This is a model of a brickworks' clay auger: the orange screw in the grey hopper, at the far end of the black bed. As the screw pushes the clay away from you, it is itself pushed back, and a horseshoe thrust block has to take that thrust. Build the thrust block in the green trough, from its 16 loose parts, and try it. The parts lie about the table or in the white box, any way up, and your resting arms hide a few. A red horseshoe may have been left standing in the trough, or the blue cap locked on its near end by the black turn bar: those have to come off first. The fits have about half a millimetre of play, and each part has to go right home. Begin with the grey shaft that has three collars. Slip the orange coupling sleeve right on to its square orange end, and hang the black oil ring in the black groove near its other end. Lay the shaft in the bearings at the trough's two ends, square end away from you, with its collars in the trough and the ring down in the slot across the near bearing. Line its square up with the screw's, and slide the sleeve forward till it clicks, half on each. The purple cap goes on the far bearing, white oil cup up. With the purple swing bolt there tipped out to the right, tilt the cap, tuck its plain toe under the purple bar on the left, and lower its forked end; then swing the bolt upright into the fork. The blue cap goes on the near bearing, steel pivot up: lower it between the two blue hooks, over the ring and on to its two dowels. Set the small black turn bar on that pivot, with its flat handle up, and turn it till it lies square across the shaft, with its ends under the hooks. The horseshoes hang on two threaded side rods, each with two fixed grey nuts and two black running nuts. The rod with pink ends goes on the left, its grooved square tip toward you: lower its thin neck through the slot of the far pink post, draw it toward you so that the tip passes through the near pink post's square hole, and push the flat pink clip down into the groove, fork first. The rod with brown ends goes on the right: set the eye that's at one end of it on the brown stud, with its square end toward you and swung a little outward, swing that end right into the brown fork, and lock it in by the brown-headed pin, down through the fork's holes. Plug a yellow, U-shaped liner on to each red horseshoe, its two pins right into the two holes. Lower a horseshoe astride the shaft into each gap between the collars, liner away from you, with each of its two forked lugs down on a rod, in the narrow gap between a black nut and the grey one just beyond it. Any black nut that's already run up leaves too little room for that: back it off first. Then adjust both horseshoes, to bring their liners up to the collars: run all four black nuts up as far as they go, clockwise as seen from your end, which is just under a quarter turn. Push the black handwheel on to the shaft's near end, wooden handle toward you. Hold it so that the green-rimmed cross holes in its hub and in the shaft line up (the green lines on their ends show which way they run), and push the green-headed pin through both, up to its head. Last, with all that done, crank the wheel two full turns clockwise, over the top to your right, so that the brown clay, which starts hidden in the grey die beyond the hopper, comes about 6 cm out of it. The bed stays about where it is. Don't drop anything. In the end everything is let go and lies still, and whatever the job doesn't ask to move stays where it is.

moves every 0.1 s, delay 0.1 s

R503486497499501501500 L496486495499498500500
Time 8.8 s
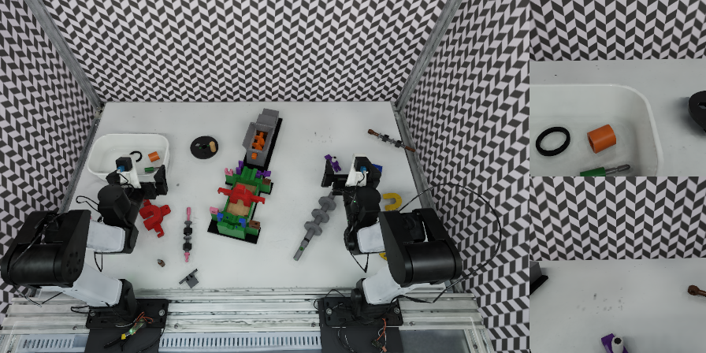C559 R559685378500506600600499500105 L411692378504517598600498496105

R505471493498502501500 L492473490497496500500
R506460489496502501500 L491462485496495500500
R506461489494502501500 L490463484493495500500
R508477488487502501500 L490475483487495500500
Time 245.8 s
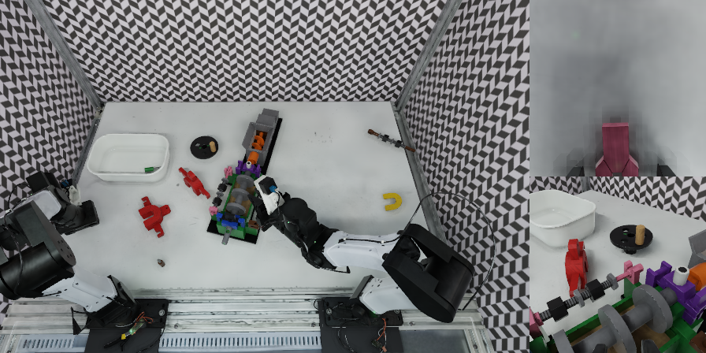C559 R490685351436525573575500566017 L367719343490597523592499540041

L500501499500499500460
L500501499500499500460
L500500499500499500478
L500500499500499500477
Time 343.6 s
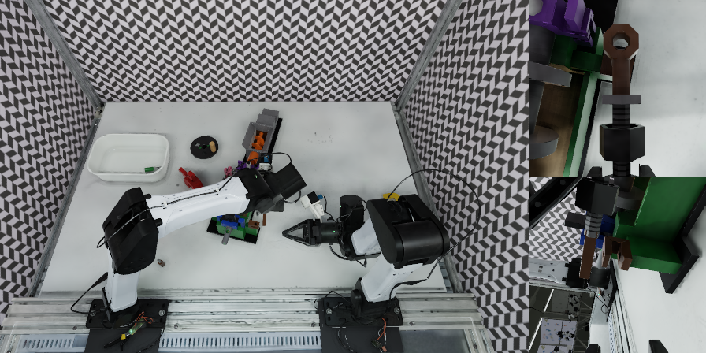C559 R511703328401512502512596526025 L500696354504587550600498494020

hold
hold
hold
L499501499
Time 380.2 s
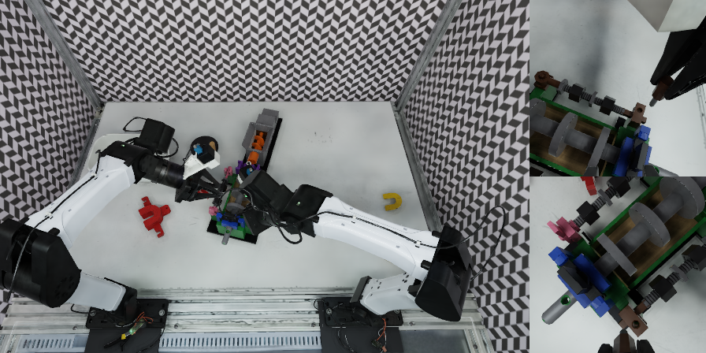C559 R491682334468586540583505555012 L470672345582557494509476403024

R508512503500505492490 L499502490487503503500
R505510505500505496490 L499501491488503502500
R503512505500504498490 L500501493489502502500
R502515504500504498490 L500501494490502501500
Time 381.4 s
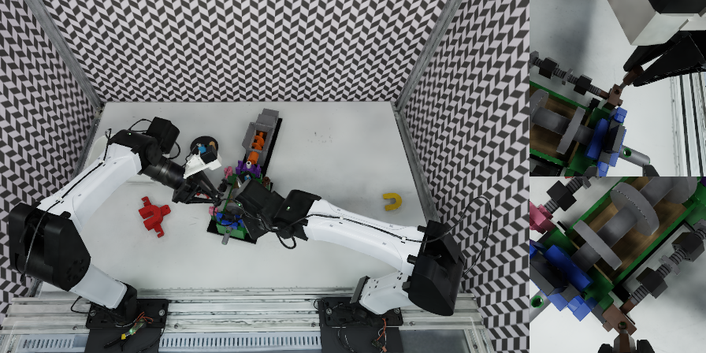C559 R492688335474586543585500552012 L469673342578560482508462408024

R501503501 L502498499
R501502501 L501499499
hold
hold
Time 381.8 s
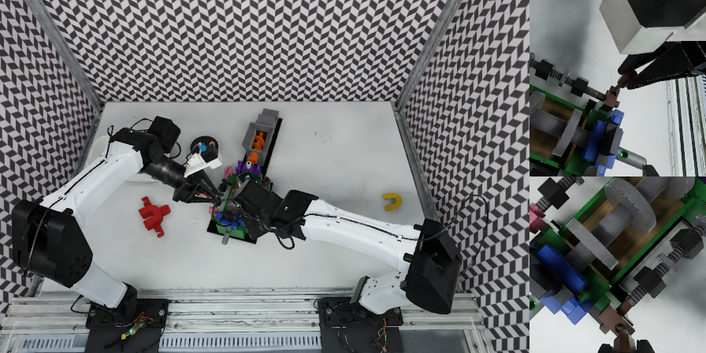C559 R493689335475587543586500551012 L469673341579559480507460409024

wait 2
R499502500
R498505499
R498505499
R499504499
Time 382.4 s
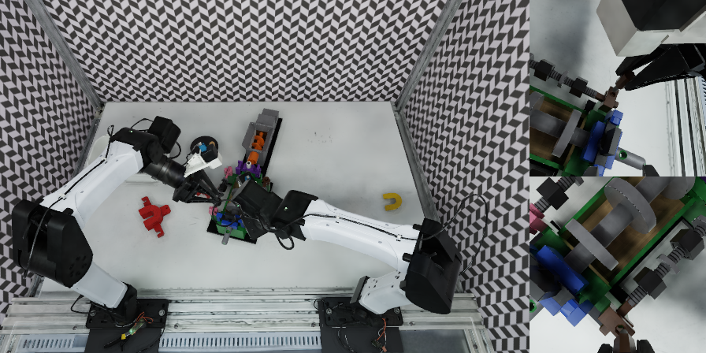C559 R493690335475587543586499551012 L469673341579558480507459409024

hold
hold
hold
R499502500
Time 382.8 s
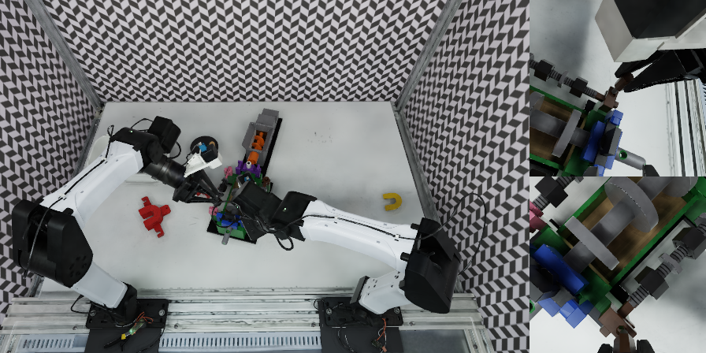C559 R492690335475587543586499551012 L469673341579558480507459409024

R499505499
R500507499
R500508500
R499507500
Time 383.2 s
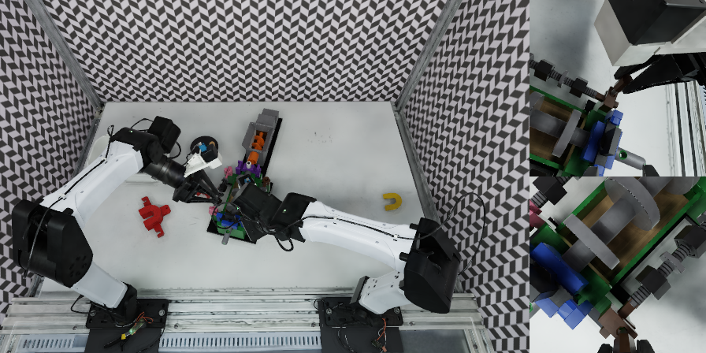C559 R492692335475587543586500551012 L469673341579558480507459409024

R500508500
R500509500
R500508500
R500508500
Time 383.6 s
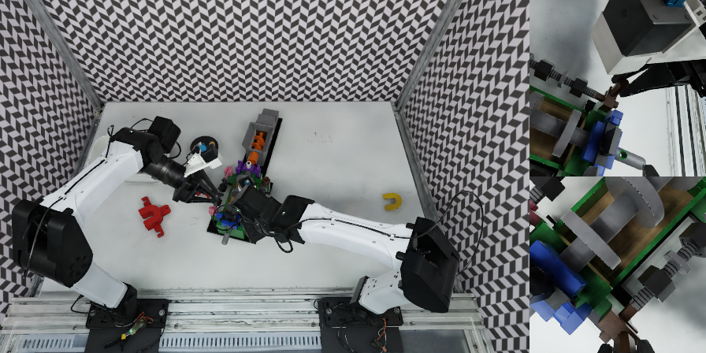C559 R492694335475587543586500551012 L469673341579558480507459409024

R500507500
R500508500
R500508500
R500506500
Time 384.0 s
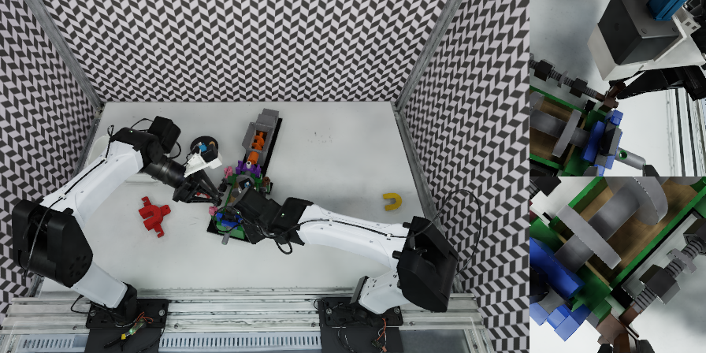C559 R492696335475587543586500551012 L469673341579558480507459409024

R500504500
R500504500
R500504500
R500503500
R500503500
R500503500
R500504500
R500504500499499500514
R500503500499499500510
R500503500499499500507
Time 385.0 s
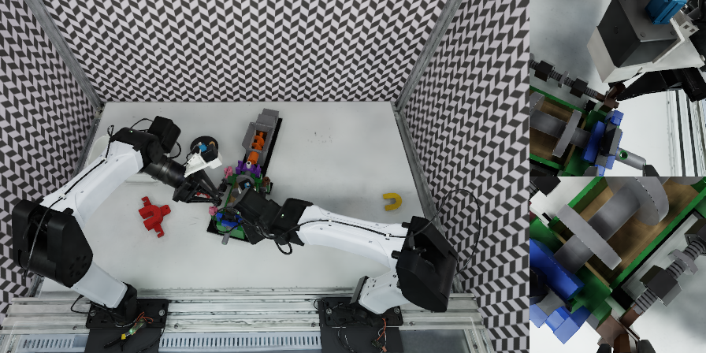C559 R492697335475587543586499551022 L469673341579558480507460409024

hold
R499498500
R499498499
R499498499
R499498499
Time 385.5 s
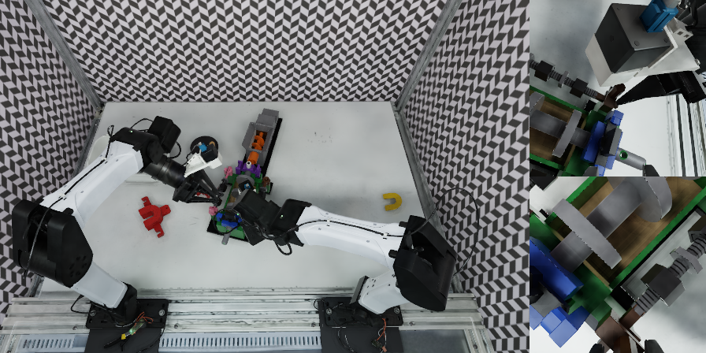C559 R492698335475587543586500551021 L469673341579558480507460409024

R499498499
R500498499
R500498500
R500498500
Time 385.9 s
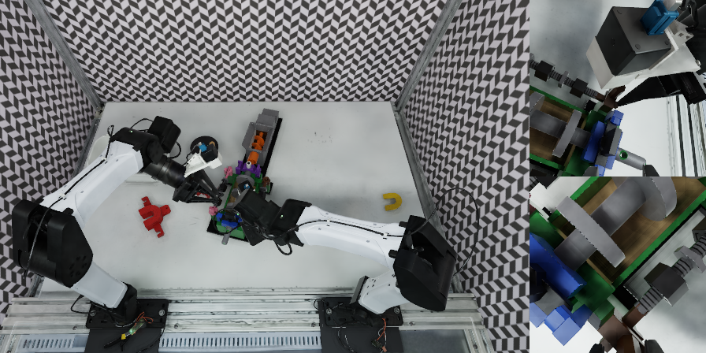C559 R492698334474587542585500552021 L469673341579558480507460409024

R500498500
R500498500
R500498500
R500498500
R500498500
R500498501
R501498501
R500498500
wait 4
L487494504501500501500
L473489509501499503500
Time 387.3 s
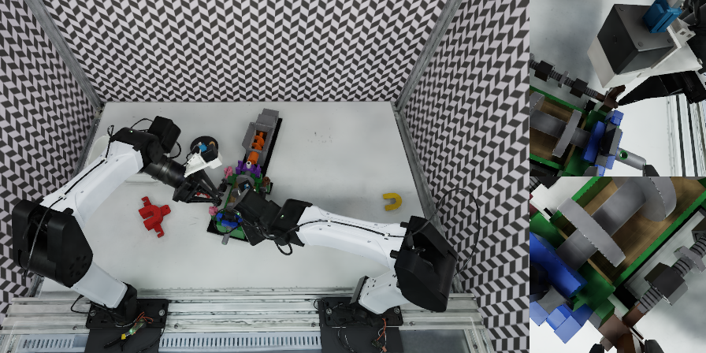C559 R492697334474587542585500552021 L468672343579559482508461408024

L465486511500500504500
L462487511502501504500
L463488508504503503500
L471492503503504502500
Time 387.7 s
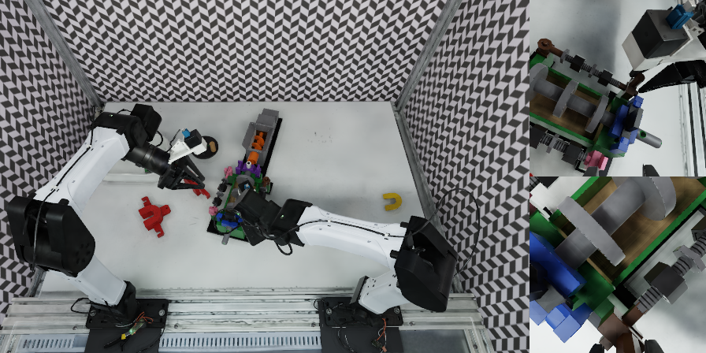C559 R492697334474587542585500552021 L456666351579561488511467406024

L475492508508504502500
L478494512511504502500
L482496512510504501500
L483495499502503501500
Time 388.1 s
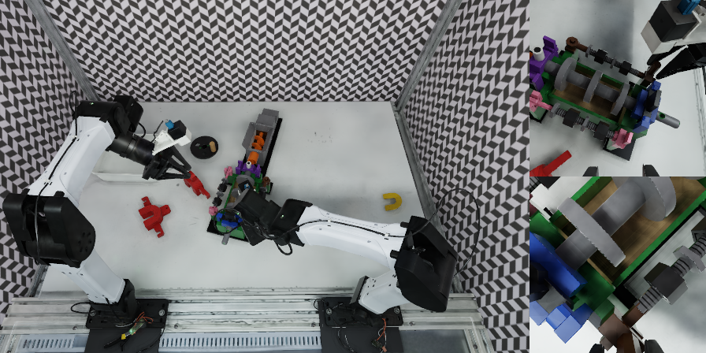C559 R492697334474587542585500552021 L450663356578562494510478403024

L487495486494503501500
L491495481491502501500
L493495479489502501500
L497497479489499500500
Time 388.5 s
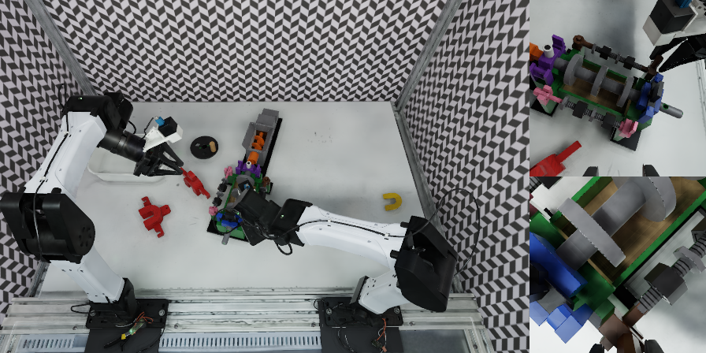C559 R492697334474587542585500552021 L447662355578562492509477403024

L498498482490499500500
L498498483491499500500
L498498484492499500500
L499498484492499500500
